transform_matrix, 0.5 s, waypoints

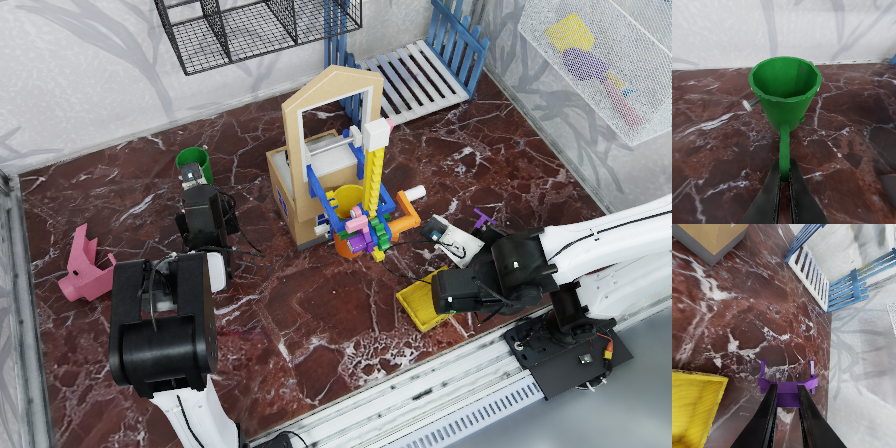R 183 -199 118, 77 -29 -57, 26 -67 70, 21. L 472 202 62, 86 -7 -50, -8 -100 1, 9. Camera -105 181 857, 47 -21 -86, -40 -92 0
right matrix: 0.584 0.259 0.769 0.183 0.683 -0.669 -0.294 -0.199 0.438 0.697 -0.567 0.118; gripper: 0.021
left matrix: 0.503 -0.081 0.861 0.472 -0.035 -0.997 -0.073 0.202 0.864 0.006 -0.504 0.062; gripper: 0.009

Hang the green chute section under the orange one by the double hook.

right matrix: 0.227 0.500 0.836 0.171 0.970 -0.039 -0.240 -0.171 -0.088 0.865 -0.494 0.122; gripper: 0.000
left matrix: 0.517 -0.113 0.848 0.381 -0.091 -0.993 -0.077 0.175 0.851 -0.038 -0.524 0.059; gripper: 0.000
